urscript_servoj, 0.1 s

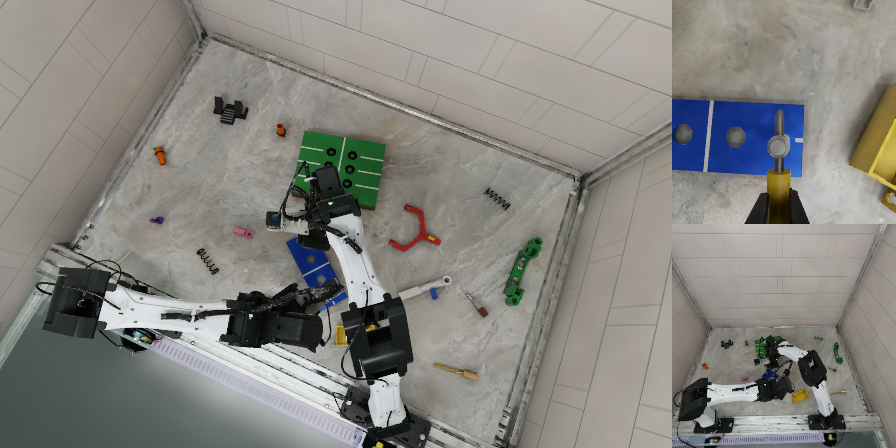R joints 38 123 98 -55 -29 -70, 303 34 81, -18 45 -87, -93 -36 1, 32. L joints -73 98 65 -30 -22 -32, 171 -63 106, 48 -31 -82, -59 -81 -4, 11. Camera 128 -128 1012, 24 10 -97, 40 -92 0
servoj([0.6668, 2.1493, 1.7126, -0.9683, -0.4977, -1.2223]) # right
rq_move(170) # right
servoj([-1.2766, 1.7106, 1.1352, -0.5182, -0.3820, -0.5626]) # left
rq_move(225) # left

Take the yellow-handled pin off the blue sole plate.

servoj([0.6656, 2.1494, 1.7149, -0.9704, -0.4912, -1.2242]) # right
rq_move(172) # right
servoj([-1.2728, 1.7191, 1.1416, -0.5252, -0.3790, -0.5600]) # left
rq_move(255) # left
